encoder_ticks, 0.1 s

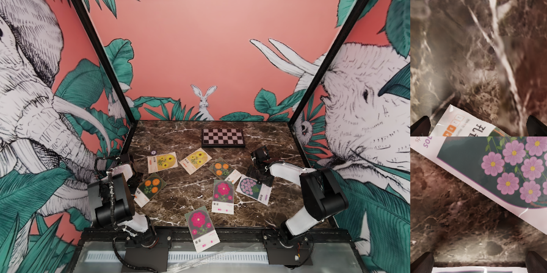R joints 18 94 47 -32 11 45, 293 -242 18, 24 -12 -96, -47 -88 -1, 89. L joints 22 88 43 -37 -13 -60, 225 436 21, 3 24 -97, 99 -12 0, 94. Camera -124 61 883, 64 0 -77, 0 -100 1
2253,3113,2584,1688,2175,2558,89,2298,3055,2541,1626,1901,1370,94

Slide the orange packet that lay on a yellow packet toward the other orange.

2253,3111,2580,1695,2176,2559,90,2298,3055,2541,1625,1902,1370,94
